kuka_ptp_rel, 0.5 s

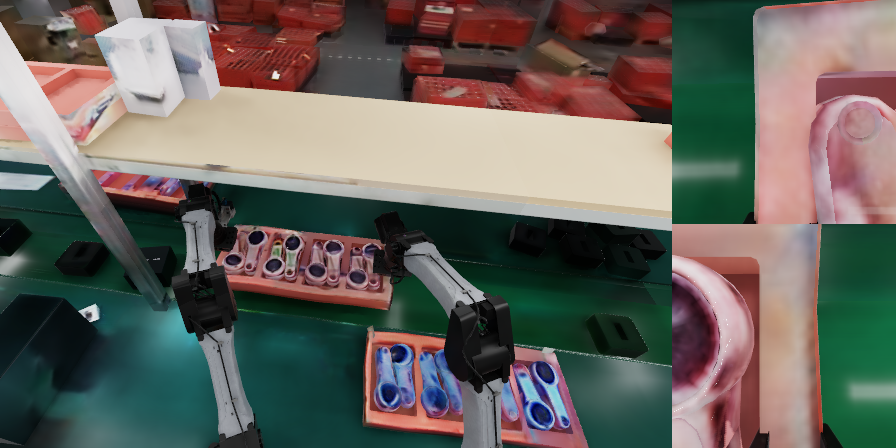R joints 24 123 108 -52 11 22, 479 -56 118, 42 -2 -91, -2 -100 1, 23. L joints 25 140 139 -70 10 25, 507 431 115, 35 -3 -94, -3 -100 2, 23. Camera -96 68 871, 70 4 -71, 9 -99 3

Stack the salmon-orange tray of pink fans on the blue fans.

R: PTP_REL {A1 -5.44, A2 -12.37, A3 -17.47, A4 5.87, A5 -2.12, A6 -5.04}
R: GRIP(0.0)
L: PTP_REL {A1 -4.71, A2 -17.51, A3 -28.97, A4 12.37, A5 -1.75, A6 -4.86}
L: GRIP(0.0)
